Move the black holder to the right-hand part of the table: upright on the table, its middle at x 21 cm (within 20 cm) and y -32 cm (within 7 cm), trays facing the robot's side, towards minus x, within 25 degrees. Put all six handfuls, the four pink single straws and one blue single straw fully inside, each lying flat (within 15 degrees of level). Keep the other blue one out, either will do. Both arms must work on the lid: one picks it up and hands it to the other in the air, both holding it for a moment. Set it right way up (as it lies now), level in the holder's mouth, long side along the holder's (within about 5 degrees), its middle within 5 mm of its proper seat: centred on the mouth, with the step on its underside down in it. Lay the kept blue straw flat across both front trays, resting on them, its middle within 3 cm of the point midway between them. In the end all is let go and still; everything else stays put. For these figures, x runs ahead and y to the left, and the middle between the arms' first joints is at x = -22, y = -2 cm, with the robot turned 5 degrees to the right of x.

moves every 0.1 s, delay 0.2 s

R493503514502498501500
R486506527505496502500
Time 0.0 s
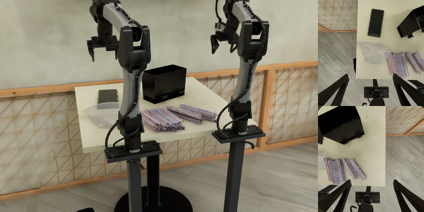C522 R573573609485590542595502530093 L442571569486589544595500530093

R473512547508492503500
R462516561510488504500
R455517570511486505491
R453516575513486505491
R452516574513485505485
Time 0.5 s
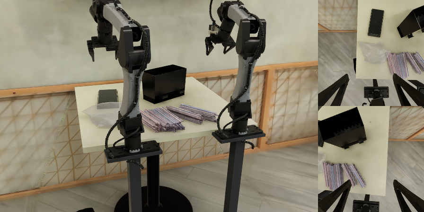C522 R565579625480587545592502538089 L442571569486589544595500530093

R451515573513485506490
R450512572513484506485
R450510572513484506490
R451511570512485506485
R452514567511485505490
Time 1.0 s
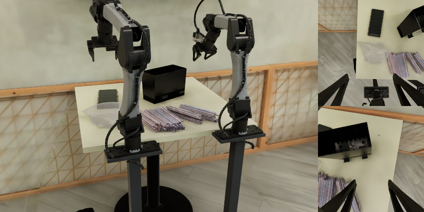C522 R548592652469583547585502553066 L442571569486589544595500530093

R458517557509488505485
R462519548507491504490
R474514530505495503489
R483508518503497502494
R490500508502498502500
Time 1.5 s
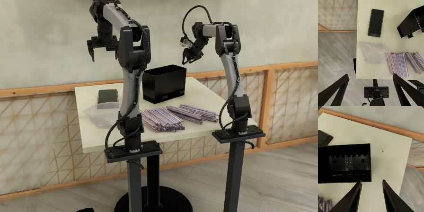C522 R535604674461578548578501562044 L442571569486589544595500530093

R493495506503498502500
R493495505502498502500
R493497504
R493497504
R494498503
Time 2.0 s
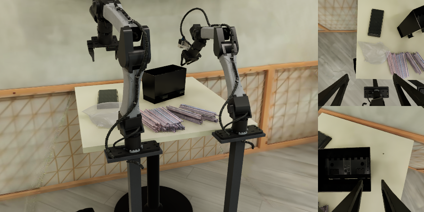C522 R534604675461578549578500562041 L442571569486589544595500530093

R495500502
R496501500
R497500500
R498499500
hold
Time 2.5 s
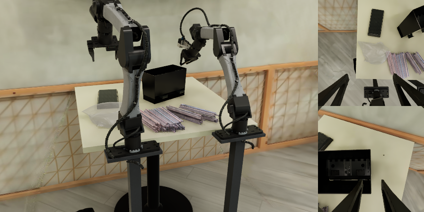C522 R533604676459577549577501563041 L442571569486589544595500530093

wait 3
R497504504501501500500
R493507508
R488514513
R486520517502501500500
R487524518
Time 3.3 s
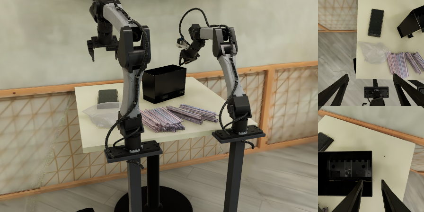C522 R531605677458577549576501565041 L442571569486589544595500530093

R489525518
R494517515501502500500
R498510511
R502502508
R503501505
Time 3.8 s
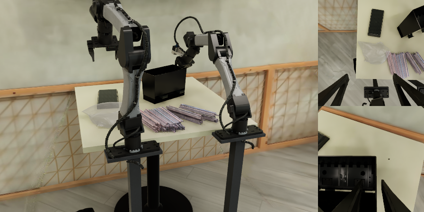C522 R526615682457577547575501566041 L442571569486589544595500530093

R503501504
R504501504
R504501504500503499460
R504501504500503499460
R503501503500502499483
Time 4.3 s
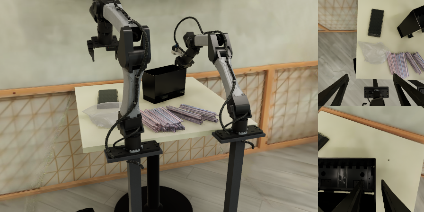C522 R526615682457577548575501566018 L442571569486589544595500530093

R502501501
R502501501
R502501501
R504494500
R506486499
R510480498501501499499
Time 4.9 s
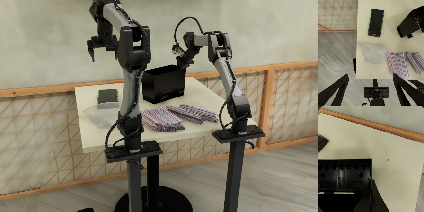C522 R526615683457577548576503564002 L442571569486589544595500530093

R514474497
R525471493504503500499
R537466489506505501499
R554467481506507501499
R565466477507508500499
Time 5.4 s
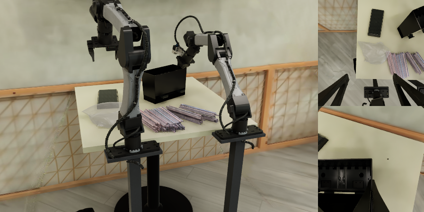C522 R531615680459578547578503562002 L442571569486589544595500530093

R568467475507509501499
R565468475508508501499
R561469475508507501499
R559471475508507501499
R558472475508507502499
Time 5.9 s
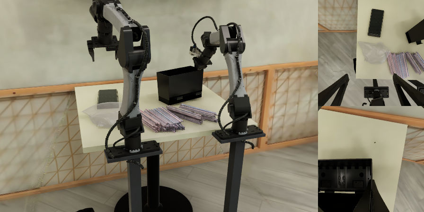C522 R556614670467580550585502552002 L442571569486589544595500530093

R558472475508507502499
R552475479509506502499
R546477482510505501499
R530487488509503501499
R519496493508502501499
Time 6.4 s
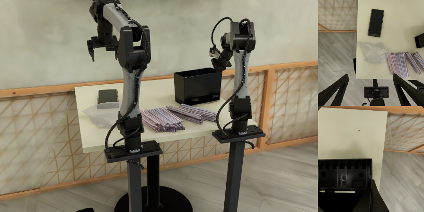C522 R580614660474580554591502540002 L442571569486589544595500530093

R508501497506500500499
R503504497505500500499
R502503497503501499499
R502502497503501499499
R503502498
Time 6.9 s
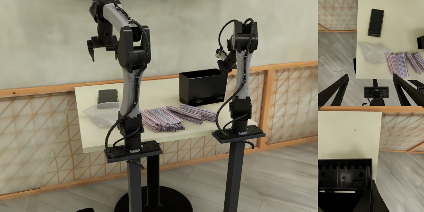C522 R583615658473577557592503539002 L442571569486589544595500530093

R504502497
R504502497502501499539
R504502497502501499539
R502501496501500500524
R499500494
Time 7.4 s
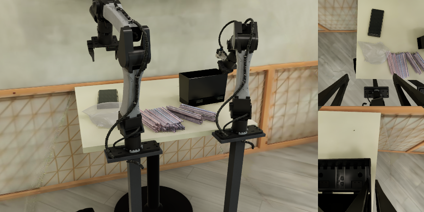C522 R584616659475577559592500539039 L442571569486589544595500530093

R499498494
R499499493
R499499494
R499499495
R498499496
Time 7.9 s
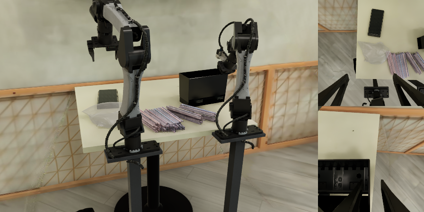C522 R584616658475576560592499539040 L442571569486589544595500530093

R498499498
R498498499
R499498500
R499498501
R499498501
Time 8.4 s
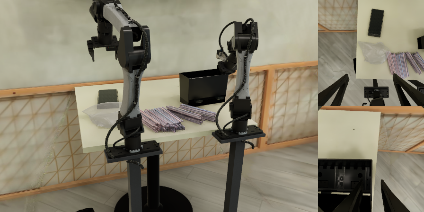C522 R584616657474577558592501539040 L442571569486589544595500530093

R499498501
R500498501
R500498502
R500499502
R500499502
R500499502
hold
hold
hold
R500499502
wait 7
R499490497499500499500
R499482494497500499500
R498466489496500498500
R498454484495499497500
R492457468492497493500
R485467454488494490500
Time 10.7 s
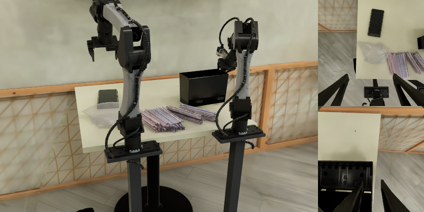C522 R584608657474578558592501539040 L442571569486589544595500531093

R473490431481490487500
R468506418476487485500
R466515413474487484500
R467520412474488484500
R470530418476489483500
